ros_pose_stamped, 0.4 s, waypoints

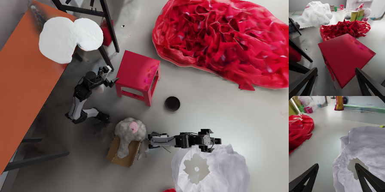R 93 -568 452, 26 -82 -50, -95 -30 1, 92. L 285 185 493, 80 -46 -39, -50 -87 0, 92. Camera -24 -149 1514, 22 8 -97, 34 -94 0
right_pose: {position: {x: 0.0928, y: -0.5679, z: 0.4515}, orientation: {x: 0.701, y: -0.510, z: 0.401, w: 0.296}}
right_gripper: {position: 0.0915}
left_pose: {position: {x: 0.2855, y: 0.1853, z: 0.4932}, orientation: {x: 0.804, y: -0.215, z: 0.535, w: 0.145}}
left_gripper: {position: 0.0916}

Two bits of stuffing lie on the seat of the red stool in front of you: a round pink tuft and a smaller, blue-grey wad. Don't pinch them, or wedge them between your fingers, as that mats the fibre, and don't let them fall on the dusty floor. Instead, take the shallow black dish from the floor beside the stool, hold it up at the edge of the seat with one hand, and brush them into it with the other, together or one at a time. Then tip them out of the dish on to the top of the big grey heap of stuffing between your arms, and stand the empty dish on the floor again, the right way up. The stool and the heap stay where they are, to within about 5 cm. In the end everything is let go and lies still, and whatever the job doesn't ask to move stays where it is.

right_pose: {position: {x: 0.0953, y: -0.5724, z: 0.4881}, orientation: {x: 0.664, y: -0.494, z: 0.450, w: 0.336}}
right_gripper: {position: 0.0920}
left_pose: {position: {x: 0.2854, y: 0.1853, z: 0.4931}, orientation: {x: 0.804, y: -0.215, z: 0.535, w: 0.145}}
